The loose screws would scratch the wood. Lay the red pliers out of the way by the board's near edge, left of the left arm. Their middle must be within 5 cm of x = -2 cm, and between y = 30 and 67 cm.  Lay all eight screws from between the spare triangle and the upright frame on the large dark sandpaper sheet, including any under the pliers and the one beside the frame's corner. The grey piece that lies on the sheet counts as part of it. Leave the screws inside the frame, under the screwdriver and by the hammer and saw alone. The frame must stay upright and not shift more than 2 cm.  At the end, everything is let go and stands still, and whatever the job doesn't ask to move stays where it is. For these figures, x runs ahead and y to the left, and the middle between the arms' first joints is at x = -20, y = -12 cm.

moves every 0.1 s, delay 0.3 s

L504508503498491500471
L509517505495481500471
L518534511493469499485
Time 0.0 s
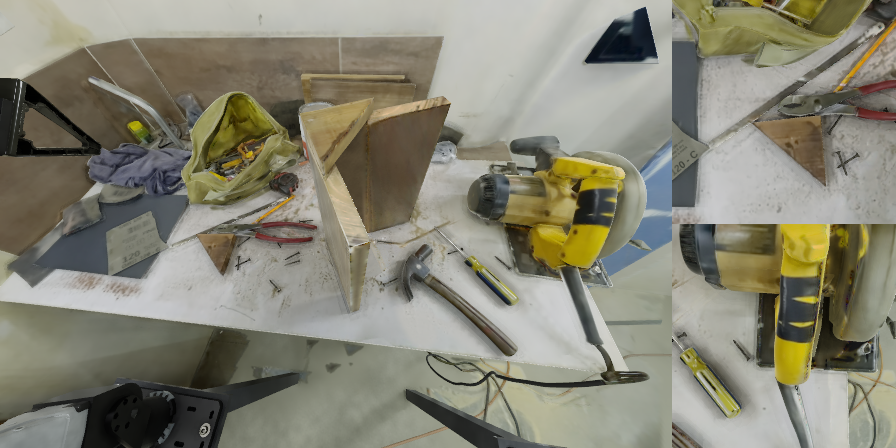C557 R595538283504589546599502488093 L417538302505587550599501488093

L522546517492459499500
L523557522491449498500
L523560526492442498500
L524561526494437497500
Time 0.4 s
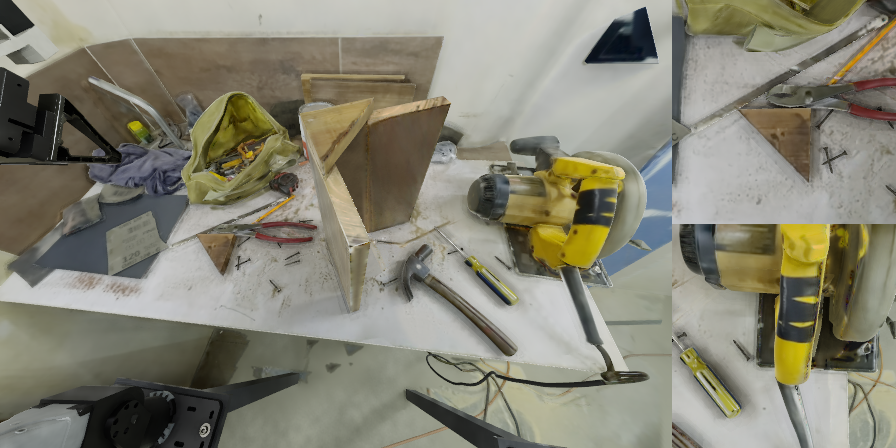C557 R595538283504589546599502488093 L423545302499590543600500501065

L526560525495435496500
L526558522496435494500
L527555520497436493500
L523540518500440493500
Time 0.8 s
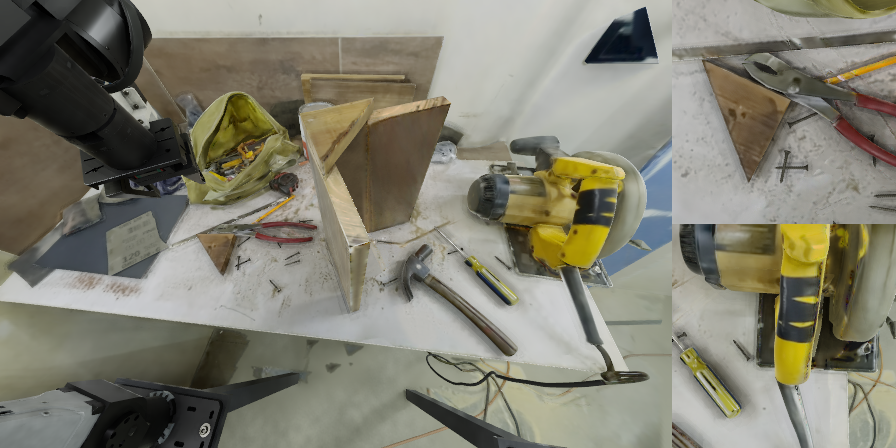C557 R595538283504589546599502488093 L434566308484596524588503547065

L522529514501444491500
L516517507501451491500
L512511503500457492500
L507505499499470494500
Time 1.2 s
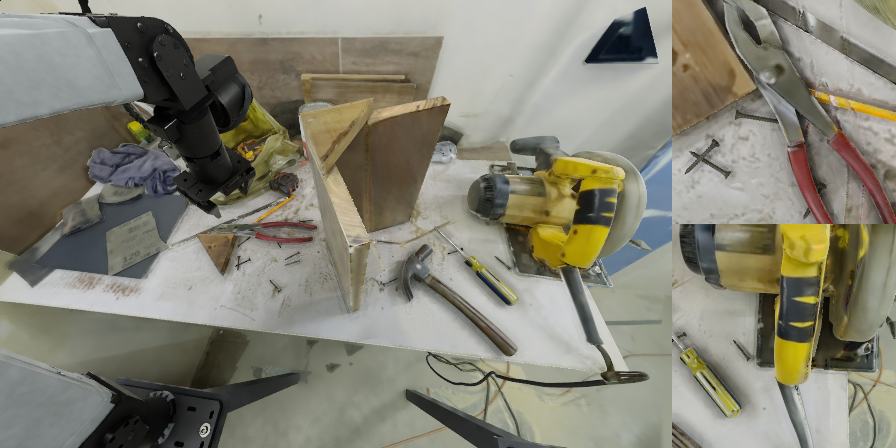C557 R595538283504589546599502488093 L442585315480598507548504588065

L504503498499481497500
L501501497498490499500
L499500497498494500500
L498500497497496501500
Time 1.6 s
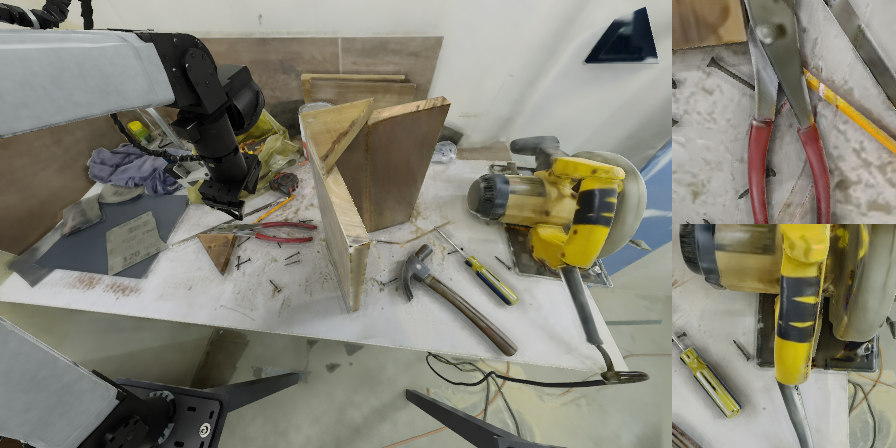C557 R595538283504589546599502488093 L447589317487599503514499599065

L498500497497497501500
L497500496497498501500
L496501494497499502500
L496501495
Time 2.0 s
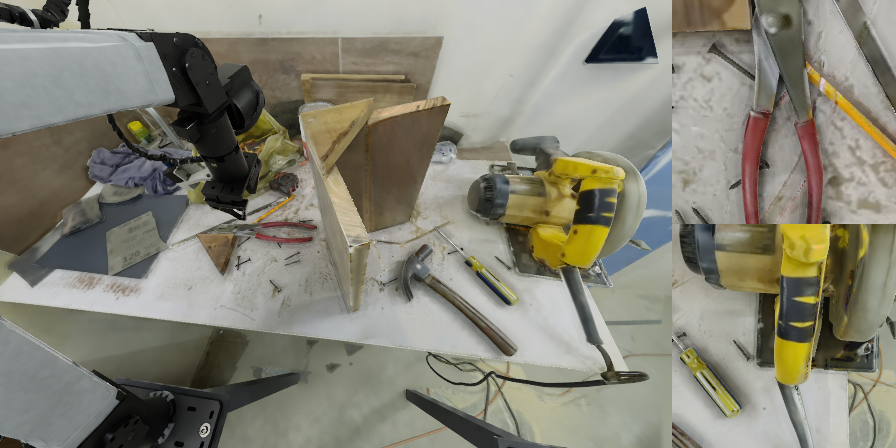C557 R595538283504589546599502488093 L448589317488599503508498600065

L497501497
L498500498
hold
hold
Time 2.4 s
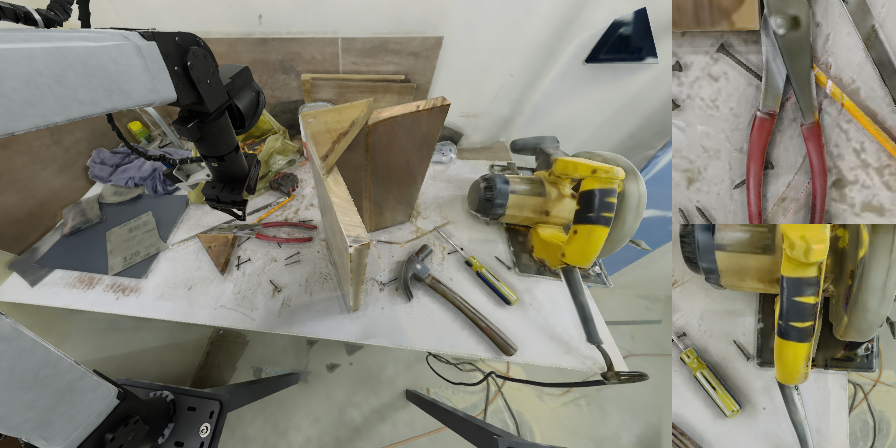C557 R595538283504589546599502488093 L448589316487599501506500600065

hold
hold
hold
hold
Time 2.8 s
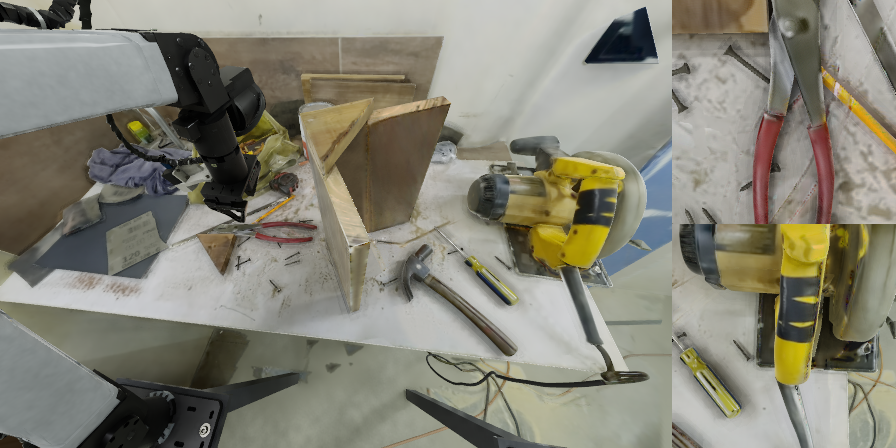C557 R595538283504589546599502488093 L447589316487599499506501600065

L500509501501500499500
L501518501500501498500
L502535501500501497500
L504548501500501495500
L507553503501501495500
L509553506502501495500
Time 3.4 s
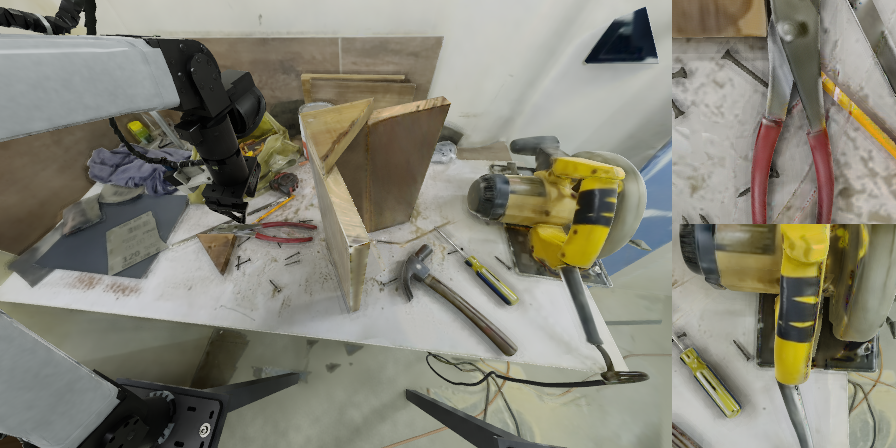C557 R595538283504589546599502488093 L447591316486599499506501600065

L510542509503501495500
L509534509503501495500
L508524508503501495500
L506520505502502496500
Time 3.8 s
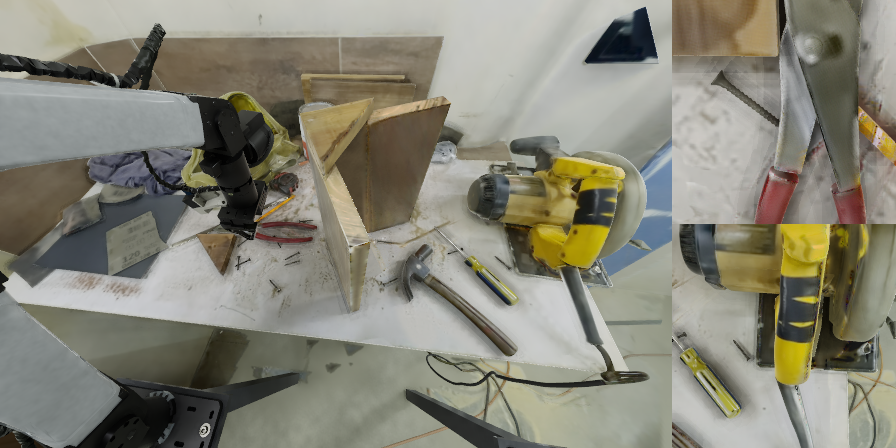C557 R595538283504589546599502488093 L446606314487599497505504600065

L505516502501502497500
L504514500501502497500
L504511499
L503508498
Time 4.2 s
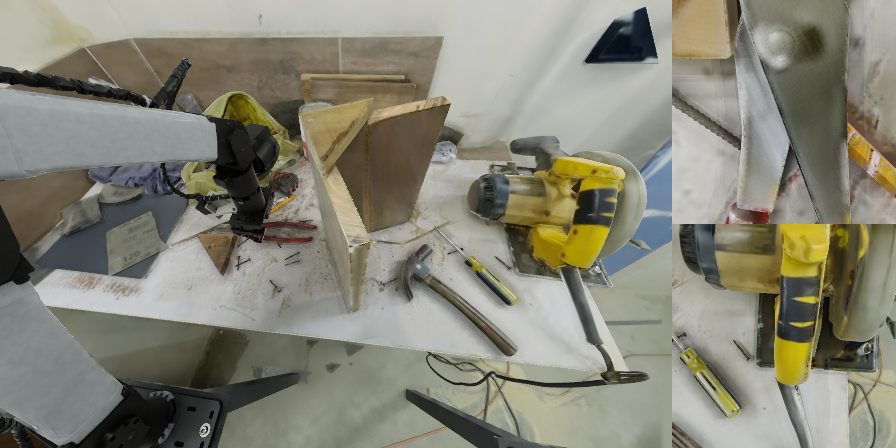C557 R595538283504589546599502488093 L447613317489599499505501600065

L503506498
L503506497
L503506496
L503505497
